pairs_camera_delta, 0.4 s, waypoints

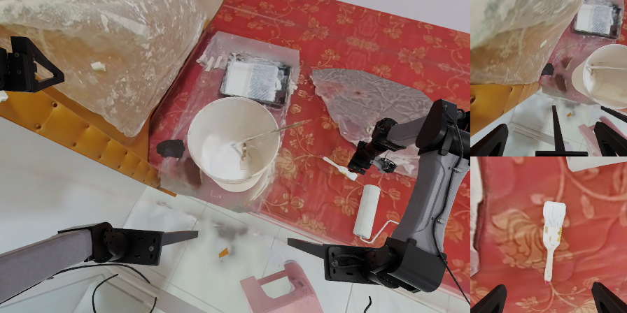R 526 24 894, 9 35 93, -53 81 -25, 88. L -331 -131 325, 5 -16 99, 100 4 -5, 92. Camera 994, -4 -33 -94

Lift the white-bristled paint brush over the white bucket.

R: position x=+4 y=+16 z=+22 rotation rx=-0.9 ry=+1.1 rz=+3.8 grip=-1
